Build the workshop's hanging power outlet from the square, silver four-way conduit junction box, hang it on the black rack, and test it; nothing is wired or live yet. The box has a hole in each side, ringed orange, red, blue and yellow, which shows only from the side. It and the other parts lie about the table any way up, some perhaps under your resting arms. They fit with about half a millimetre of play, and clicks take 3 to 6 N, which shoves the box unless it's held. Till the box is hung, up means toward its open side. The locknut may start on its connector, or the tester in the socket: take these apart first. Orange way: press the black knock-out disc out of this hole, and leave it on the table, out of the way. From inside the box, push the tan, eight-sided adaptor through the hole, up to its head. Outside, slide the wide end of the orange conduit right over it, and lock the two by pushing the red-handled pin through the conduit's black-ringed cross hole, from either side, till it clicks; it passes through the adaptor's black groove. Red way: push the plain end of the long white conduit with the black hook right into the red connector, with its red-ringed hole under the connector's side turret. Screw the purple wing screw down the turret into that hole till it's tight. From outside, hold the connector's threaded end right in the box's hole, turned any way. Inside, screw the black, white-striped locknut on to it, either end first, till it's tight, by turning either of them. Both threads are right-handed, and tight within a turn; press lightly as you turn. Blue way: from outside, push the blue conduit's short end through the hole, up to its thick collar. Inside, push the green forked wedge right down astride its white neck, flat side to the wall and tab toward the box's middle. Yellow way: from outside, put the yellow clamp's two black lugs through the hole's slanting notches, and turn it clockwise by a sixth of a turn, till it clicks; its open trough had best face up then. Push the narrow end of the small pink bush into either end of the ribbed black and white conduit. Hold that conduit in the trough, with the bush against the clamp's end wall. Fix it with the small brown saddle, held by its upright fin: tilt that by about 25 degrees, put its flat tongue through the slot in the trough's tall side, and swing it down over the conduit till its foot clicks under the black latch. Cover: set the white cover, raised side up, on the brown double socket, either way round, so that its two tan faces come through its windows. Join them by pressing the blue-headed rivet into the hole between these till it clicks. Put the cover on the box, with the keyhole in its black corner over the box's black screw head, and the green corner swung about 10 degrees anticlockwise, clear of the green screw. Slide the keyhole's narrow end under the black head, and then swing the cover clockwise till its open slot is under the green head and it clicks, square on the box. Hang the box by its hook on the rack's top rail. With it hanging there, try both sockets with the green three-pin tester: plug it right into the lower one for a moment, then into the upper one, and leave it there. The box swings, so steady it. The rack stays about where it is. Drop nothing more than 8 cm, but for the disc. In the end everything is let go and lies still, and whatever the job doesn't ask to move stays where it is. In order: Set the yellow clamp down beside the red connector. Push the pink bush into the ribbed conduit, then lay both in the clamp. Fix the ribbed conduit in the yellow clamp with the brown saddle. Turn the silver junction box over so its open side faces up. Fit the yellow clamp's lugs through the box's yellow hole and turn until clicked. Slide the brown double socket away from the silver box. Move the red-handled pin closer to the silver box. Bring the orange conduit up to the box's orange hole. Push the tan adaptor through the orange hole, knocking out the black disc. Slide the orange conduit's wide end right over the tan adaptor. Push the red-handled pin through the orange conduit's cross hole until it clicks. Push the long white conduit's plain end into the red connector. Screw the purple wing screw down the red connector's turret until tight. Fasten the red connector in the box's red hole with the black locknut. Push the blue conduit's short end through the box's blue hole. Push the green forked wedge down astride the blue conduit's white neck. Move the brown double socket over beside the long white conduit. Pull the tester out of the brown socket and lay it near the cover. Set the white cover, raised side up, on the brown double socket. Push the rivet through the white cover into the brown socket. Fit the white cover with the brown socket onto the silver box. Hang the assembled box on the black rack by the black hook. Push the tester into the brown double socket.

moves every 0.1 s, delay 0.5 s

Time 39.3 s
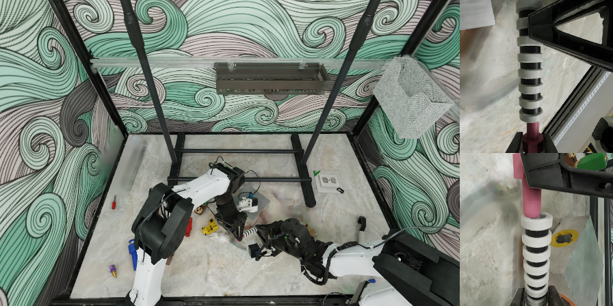C551 R528701324439557555489425565017 L511695313532580449560442445015

L501496500
L501497500
hold
hold
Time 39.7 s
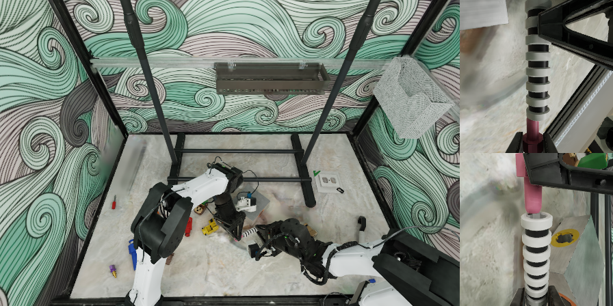C551 R528701324439557555488425565017 L510695314532580450560442446015

hold
hold
L501500499
L502501499499501501490
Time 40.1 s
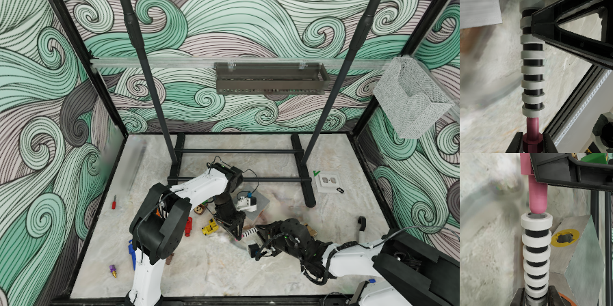C551 R528701324439557555488425565017 L511694314533580450560441445015

L502501499
L503501499
R499499499500499500490 L505501501500501500490
R498498499500498501490 L506502503501501499490
R496497498 L508502505
R495496498500497502490 L509502507502500498490
R495499496500497501490 L511501507502500497490
R497502494499496500490 L511501506502500496490
R496499497500497501490 L511501504501500497490
R496495500501498502490 L511501501500501497490
R495492502502499503490 L509503501500501498490
R494489504502499504490 L507504500500501499490
R494489503502499504490 L505506503501501500490
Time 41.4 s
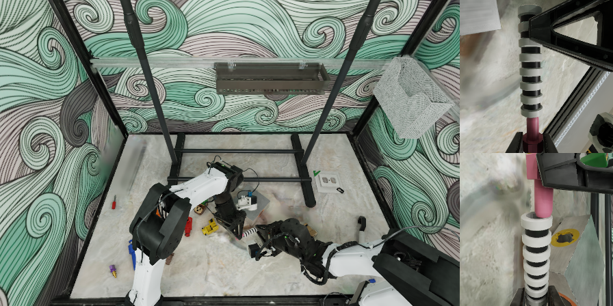C551 R528701324439557555488425565017 L511694314534580451559441445015

R493489502502498504490 L502508506502500501490
R492491499501497504490 L502508508
R493494496501496503490 L502508510503500501490
R494497495500496501490 L504506510504500500490
R495500493499496500490 L506505510504500499490
R497499496499497501490 L507505508503500499490
R498498498500498501490 L508505506502501500490
R498497500 L508505504
R499497501501499501490 L508506504501501500490
R499497500 L504506502499501502490
R499498500500499500490 L502505500498500503490
R500499500 L501505499498500503490
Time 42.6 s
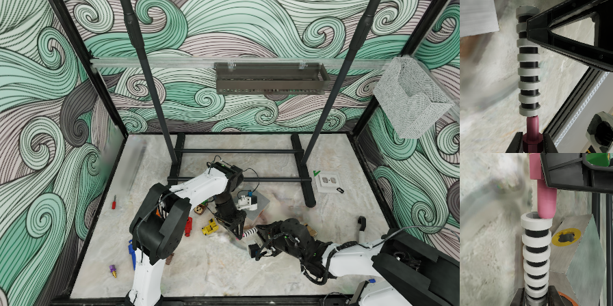C551 R528702324440558555488425566017 L511694314535580451559441445015

L501507499498500503490
L501507499498500503490
R499498499 L501507499498500503490
R499498499 L501507499498500503490
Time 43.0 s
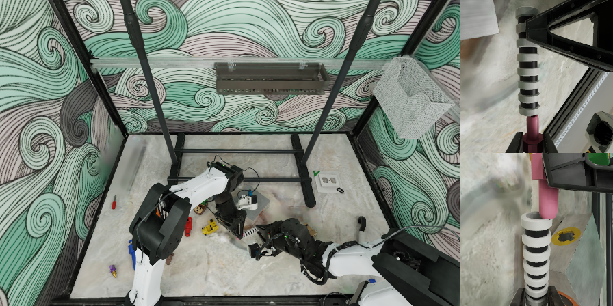C551 R528702324440558555488425566017 L512693315535580451559441445015

L501507499498500503490
R499498500 L501506499498500503490
R499497500 L500504499
R498497500 L500502499
R497496500
R498496500
R498496500
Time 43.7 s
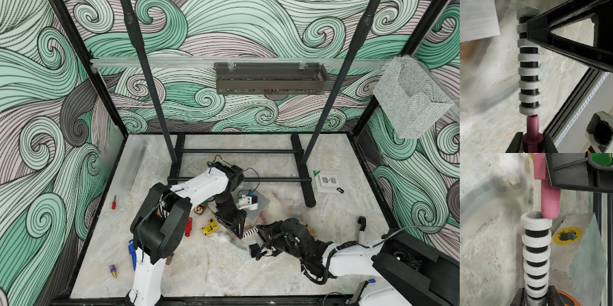C551 R529702324440558555488426566017 L512694315534580450559441445015

R498497500
R498498500
R499498501
R499498501
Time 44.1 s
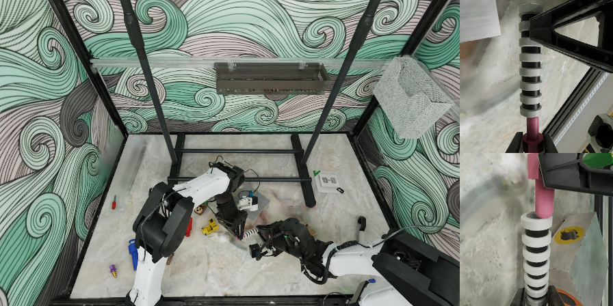C551 R529702324440559554487426566017 L512695314533580449560441446015

R499498501
R499498501
R499498501
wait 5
L503501502
R500500500 L507502503501501499490
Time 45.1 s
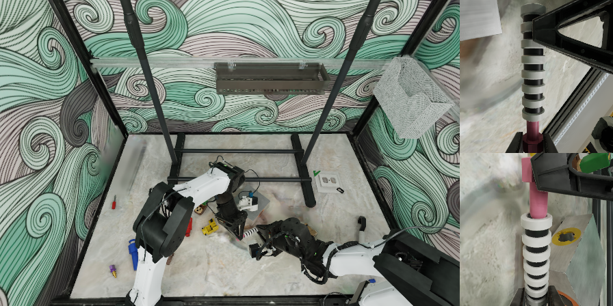C551 R528701324439558554488426566017 L512695314533580449560441446015

R499500500 L509503504
R499500500 L509503505
L506502503
R499500501 L506502502
R498500500 L507502502500499499490
R497499499 L507502502
R497499499 L507501502
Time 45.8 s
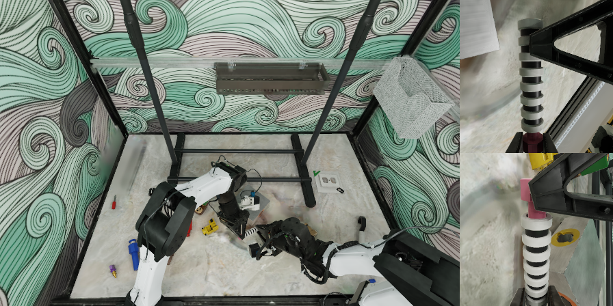C551 R528701324439558554488425566017 L513695315533580450559441445015

R496498500 L506501502
R496498500 L504500501
R496498499 L503500499500500499490
R496498499 L503500499
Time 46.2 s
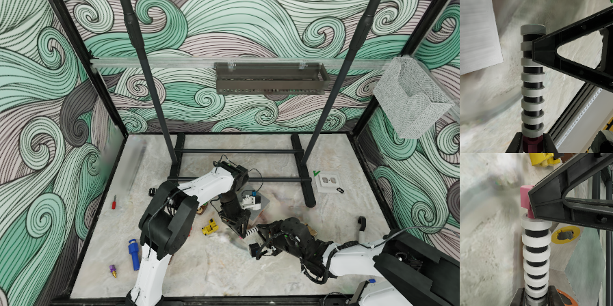C551 R529701324440558555488425566017 L514696316532580450560442445015

R497498500 L503500500
R498498500 L504500500
R498498501 L504500501
R498498501 L504500501
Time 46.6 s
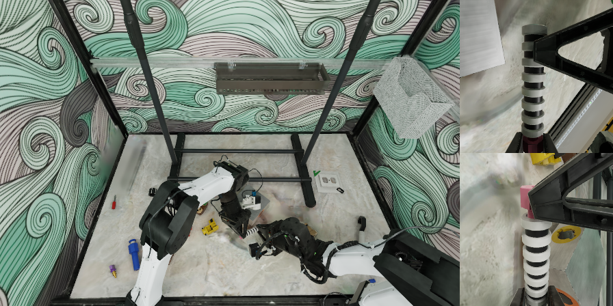C551 R529702324441559555488426566017 L515696316532580450561442446015

R498498501 L504500501
R498498501 L504500501
R498498501 L504500501
R498498501 L504500501
R498498501 L503500500
R498498501 L503500500
R498498501 L503500500
R497498500 L505501501501501497490
R496497499501499502490 L507502503502502496490
R496497499 L508502504502502495490
R496497499 L508502504502502495490
R496496499 L508501504502502495490
R496495500 L506500503502502496490
R496495500 L504500502501502496490
R496495500501498502490 L504500502501502496490
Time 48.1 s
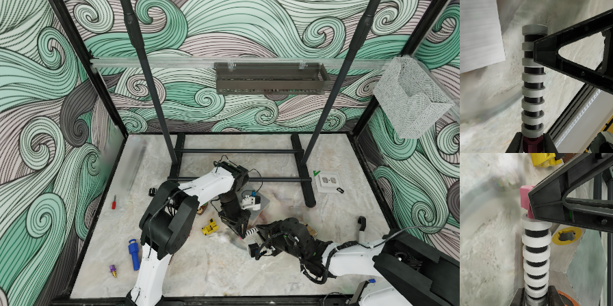C551 R528702324440559555488426566017 L514696316531580449561442446015

R496495500 L504500502501502496490
R496495499501498502490 L504500502501501497490
R495495500501498502490 L504500502501501497490
R495495500501498502490 L504500502501501497490
R495495499501498502490 L504500502501501497490
R496495499 L504500502501501497490
R496495500 L504500502501501497490
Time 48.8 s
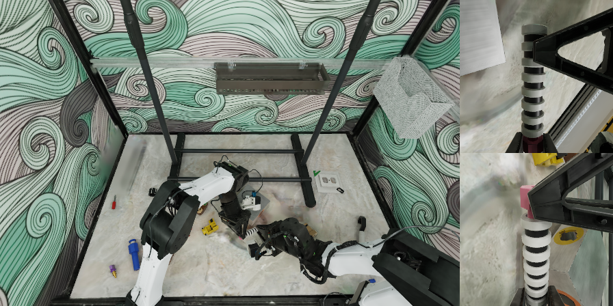C551 R528702324441559555488426566017 L514697316531580449561442446015

R492493498502497503490 L509501506503501495490
R489491496502496505490 L513503509505501493490
R490494494501495503490 L514500510505501491490
R491498492500495502490 L516498511505501490490
R491494495501496503490 L516498508504501490490
R491491498502497505490 L516498505503502491490
R490487501503497506490 L514500504503502492490
R489484503504498507490 L512503503503502493490
R488484502504497507490 L510505506503501494490
R488483502504497507490 L507507509504501495490
R488487499503496506490 L507507512506501495490
R488490496502495505490 L507507515507501495490
R490494493501495504490 L509504515507500494490
R491497491500494503490 L511502516507500492490
R491496493500495503490 L512502514507501493490
R491494495501495504490 L512503511506501493490
R491492497501496504490 L512503510505501493490
R491491498502497505490 L512503509505501493490
R493492499502497504490 L510502507504501494490
R494494499502498503490 L507502505503501495490
R496495500501499502490 L505502503502501496490
R497495500 L504502503502501496490
R496495500501499502490 L504502503502501496490
R496495500 L504502503502501496490
R496495500501499502490 L504502503502501496490
R497495500501499502490 L504502503502501496490
R496495500502499502490 L504502503502501496490
R496495500501499502490 L504502503502501496490
R497495500 L504502503502501496490
R496495500501499502490 L504502503502501496490
R490491497502496505490 L511502508504501493490
R483487494502493507490 L517503512507502490490
R485492491501493505490 L519500514507501489490
R487497488499492503490 L521497515507501487490
R486492493501494505490 L521497511506501488490
R486487497502495507490 L521498507504502488490
R484482500504495508490 L519500506504502490490
R482477503505496510490 L516503505504502491490
R481477502505495510490 L513506509505502493490
R481476501505495510490 L510508513506501494490
R481481497504494509490 L510508516508501494490
R482486493502493507490 L510508519509501493490
R484491490501492506490 L512505520509501492490
R486496487499491504490 L515502521510500490490
R486494490500492505490 L515502518509501490490
R486491492501493505490 L516502515508501490490
R486489494502494506490 L516502514507502490490
R485486496502494507490 L516502512507502491490
R487488497502495506490 L514502510506502492490
R490490498502496505490 L511502509505501493490
R491490498502496505490 L510502508504501493490
R493492498502497504490 L508502506503501494490
R495494499502498503490 L505501504502501496490
R496494499502498502490 L504501503502501496490
R496494499502498502490 L504501503502501496490
R496494499502498503490 L504501503502501496490
R496494499502498502490 L504501503502501496490
R496494499502498502490 L504501503502501496490
R496494499502498503490 L504501503502501496490
R496494499502498503490 L504501503502501496490
R496494499502498502490 L504501503502501496490
R496494499502498502490 L504501503502501496490
R486488496502494506490 L513502510505502492490
R477482492503491510490 L521503517509502488490
R479488488501490507490 L524500518510501486490
R482494485499489505490 L526497519510501484490
R481488490501491507490 L526497515508501485490
R480482496503492509490 L526497510506502485490
R478476499505493511490 L523500509506502487490
R476470503507494513490 L521503508506502489490
R475469502507493513490 L517506512507502490490
R474469500506493514490 L513509517508501492490
R475475495505491512490 L514508520510501491490
R476481490503490510490 L514508524511501491490
R479487487501489508490 L516505525512501489490
R481493483499488506490 L519502526512500487490
R481490486500489507490 L520502523511501488490
R481487489501490508490 L521502520510501488490
R480484492502491508490 L521502518510502488490
R480481494503492509490 L521502516509502488490
R483484495503493508490 L517502513507502490490
R486486496502494507490 L515502511506502491490
R488488497502495506490 L512501509505501492490
R490489497502496505490 L510501508504501493490
R492491498502496504490 L508501506503501494490
R495493499502497503490 L505501504502501495490
R496494499502498503490 L504501503502501496490
R496494499502498503490 L504501503502501496490
R496494499502498503490 L504501503502501496490
R496494499502498503490 L504501503502501496490
R496494499502498503490 L504501503502501496490
R496494499502498502490 L504501503502501496490
R496494499502498503490 L504501503502501496490
R496494499502498503490 L504501503502501496490
R496494499502498503490 L504501503502501496490
R488489496502495505490 L510502508504501493490
R480483492503492508490 L517503513507502490490
R474478490503489511490 L523503519510502487490
R468473488503486514490 L529504524512502485490
R470480485502486511490 L531501525513501483490
R473487481500485509490 L533497527513501481490
R472480487502487511490 L533497522511501481490
R471473492504488513490 L533497518510502482490
R468467496506489515490 L531500517509502483490
R466461500508490518490 L528503516509502485490
R465460499508489518490 L524506520510502487490
R464459497508489518490 L521509524511501488490
R466465492506487516490 L521508528513501488490
R467471487504486514490 L521507531515501488490
R470477483502485512490 L524504532515500486490
R472484479500484510490 L527501534516500484490
